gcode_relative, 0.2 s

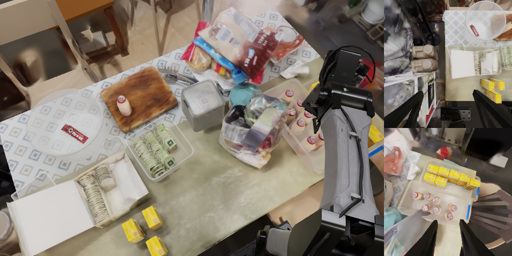R 212 -532 215, 9 -59 -80, -96 -27 10, 42. L 280 291 306, 47 1 -88, 1 -100 -1, 92. Camera 76 -56 828, 38 -21 -90, -48 -88 0

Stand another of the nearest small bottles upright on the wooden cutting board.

T1 G91 G1 X-5.6 Y-5.8 Z-17.9 A-1.0 B-2.1 C-0.7 S41.0
